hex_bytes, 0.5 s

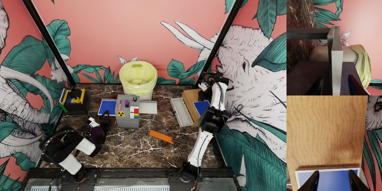R 449 735 576, 1 97 23, 99 -5 16, 50. L -219 760 457, 6 3 100, 1 -100 3, 42. Camera 904, 2 77 63, 100 -3 0

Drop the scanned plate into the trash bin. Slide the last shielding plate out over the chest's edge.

80C8047FD7FC7FA8007738008008008008008008D2
